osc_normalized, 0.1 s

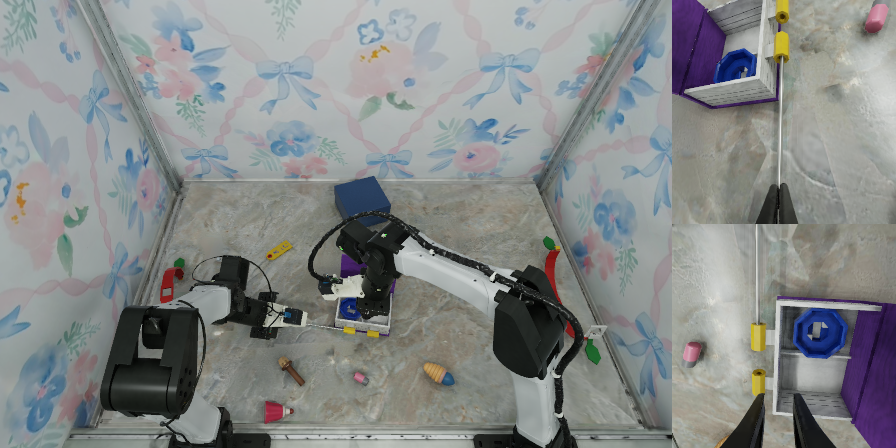R 262 6 93, -7 14 -99, 99 -10 -8, 20. L 258 170 40, 11 -73 -68, -94 15 -31, 3. Camera -119 70 881, 62 0 -78, 0 -100 0

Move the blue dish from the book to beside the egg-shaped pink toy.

[0.009, 0.012, -0.019, -0.007, 0.004, 0.001, 0.56, 0.000, 0.000, 0.000, 0.000, 0.000, 0.000, 1.00]
